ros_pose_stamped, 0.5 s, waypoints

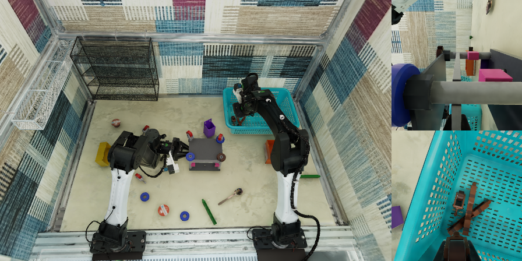R 526 -200 133, 45 12 -89, 28 -96 2, 19. L 346 24 81, -18 -98 0, 1 0 -100, 6. Camera -168 33 982, 57 -3 -82, -2 -100 1
right_pose: {position: {x: 0.5262, y: -0.1996, z: 0.1330}, orientation: {x: -0.961, y: -0.141, z: -0.237, w: 0.025}}
right_gripper: {position: 0.0193}
left_pose: {position: {x: 0.3465, y: 0.0239, z: 0.0810}, orientation: {x: -0.066, y: -0.704, z: 0.704, w: 0.061}}
left_gripper: {position: 0.0056}

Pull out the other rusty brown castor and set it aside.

right_pose: {position: {x: 0.5303, y: -0.2051, z: 0.1432}, orientation: {x: -0.955, y: -0.138, z: -0.262, w: 0.034}}
right_gripper: {position: 0.0346}
left_pose: {position: {x: 0.3471, y: 0.0229, z: 0.0743}, orientation: {x: -0.047, y: -0.707, z: 0.703, w: 0.061}}
left_gripper: {position: 0.0000}
